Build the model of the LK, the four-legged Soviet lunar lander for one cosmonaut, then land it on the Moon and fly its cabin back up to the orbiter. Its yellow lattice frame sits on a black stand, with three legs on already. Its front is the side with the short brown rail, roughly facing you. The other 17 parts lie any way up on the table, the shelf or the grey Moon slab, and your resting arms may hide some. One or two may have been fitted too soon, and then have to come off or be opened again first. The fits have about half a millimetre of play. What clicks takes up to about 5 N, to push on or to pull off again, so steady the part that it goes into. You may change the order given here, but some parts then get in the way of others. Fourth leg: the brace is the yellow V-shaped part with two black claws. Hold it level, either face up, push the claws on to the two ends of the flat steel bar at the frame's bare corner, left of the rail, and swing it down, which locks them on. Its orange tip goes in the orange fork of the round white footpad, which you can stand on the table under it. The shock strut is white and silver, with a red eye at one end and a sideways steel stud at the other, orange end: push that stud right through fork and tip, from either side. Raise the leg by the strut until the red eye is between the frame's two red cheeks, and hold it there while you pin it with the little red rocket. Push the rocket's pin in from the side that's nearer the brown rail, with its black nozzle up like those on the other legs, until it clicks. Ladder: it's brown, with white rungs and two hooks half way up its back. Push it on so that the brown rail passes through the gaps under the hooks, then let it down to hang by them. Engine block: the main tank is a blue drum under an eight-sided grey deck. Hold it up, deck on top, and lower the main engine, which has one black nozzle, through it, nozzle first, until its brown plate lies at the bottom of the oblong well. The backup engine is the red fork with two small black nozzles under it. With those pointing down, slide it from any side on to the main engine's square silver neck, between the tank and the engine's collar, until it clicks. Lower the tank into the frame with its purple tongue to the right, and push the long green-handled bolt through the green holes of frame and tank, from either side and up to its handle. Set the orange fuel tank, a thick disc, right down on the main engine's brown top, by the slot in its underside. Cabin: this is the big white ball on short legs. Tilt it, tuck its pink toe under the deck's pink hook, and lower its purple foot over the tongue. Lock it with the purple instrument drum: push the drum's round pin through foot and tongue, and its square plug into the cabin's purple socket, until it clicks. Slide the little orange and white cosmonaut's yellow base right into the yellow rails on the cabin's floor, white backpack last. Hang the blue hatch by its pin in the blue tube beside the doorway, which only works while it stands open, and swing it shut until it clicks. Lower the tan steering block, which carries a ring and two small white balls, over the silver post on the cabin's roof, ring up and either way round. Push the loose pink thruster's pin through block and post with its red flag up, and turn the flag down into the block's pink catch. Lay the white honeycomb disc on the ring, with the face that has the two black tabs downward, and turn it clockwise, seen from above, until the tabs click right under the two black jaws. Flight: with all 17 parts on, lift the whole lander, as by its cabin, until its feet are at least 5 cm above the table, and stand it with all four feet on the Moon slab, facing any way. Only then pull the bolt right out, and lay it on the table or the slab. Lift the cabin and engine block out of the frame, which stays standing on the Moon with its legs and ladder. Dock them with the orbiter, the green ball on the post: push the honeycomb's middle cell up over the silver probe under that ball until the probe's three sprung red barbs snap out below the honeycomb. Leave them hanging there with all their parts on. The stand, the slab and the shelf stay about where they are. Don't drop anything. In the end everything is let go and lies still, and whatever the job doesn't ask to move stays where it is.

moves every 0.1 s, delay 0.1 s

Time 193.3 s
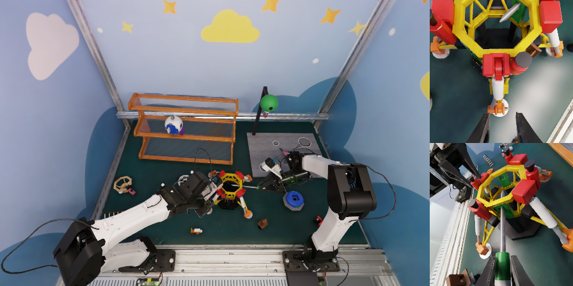C550 R552691343411543487510546588016 L500690329546582533562497422031

R515500493497499500490
R516500493
R516500493
R515500493497499500490
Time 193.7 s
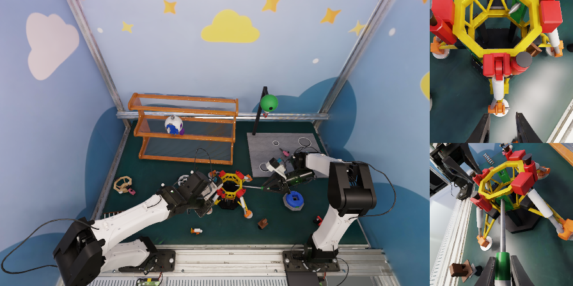C550 R557691343411543487509546588016 L500690329546582533562497422031

R511500493
R510500493497499500490
R509500493497500500490
R510499493496500501490
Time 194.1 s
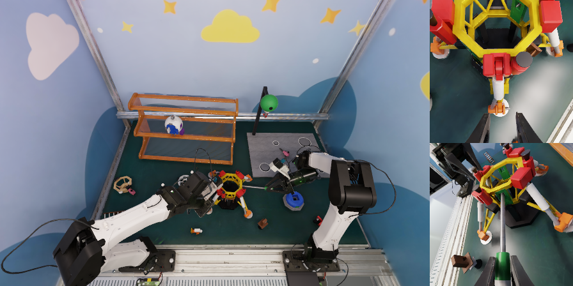C550 R560691343411544487509545589016 L500690329546582533562497422031

R510499493496500501490
R509499494495500501490
R509498493495501501490
R506498493495501501490
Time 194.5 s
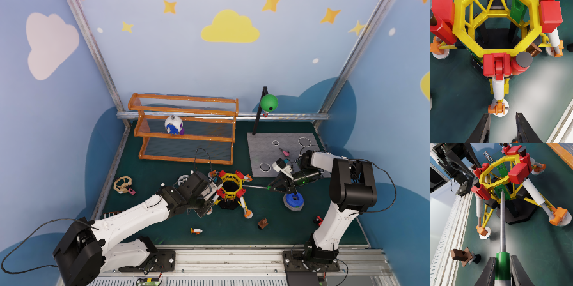C550 R563691343411544488509544589016 L500690329546582533562497422031

R503498492495500501490
R500498492494500501490
R500498492494500501490
R499498492494500501490
